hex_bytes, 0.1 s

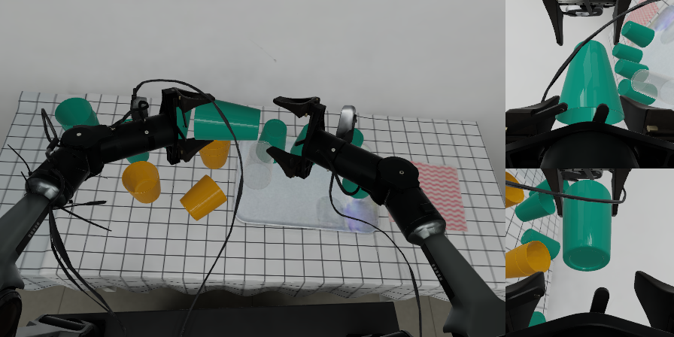R 88 532 358, -75 27 60, 3 -90 44, 99. L -47 540 375, 83 26 50, -2 90 -43, 80. Camera 838, 7 89 45, 100 -8 0

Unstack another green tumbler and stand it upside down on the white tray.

84A7DF89880580E81201A8117FB8008068198029E0
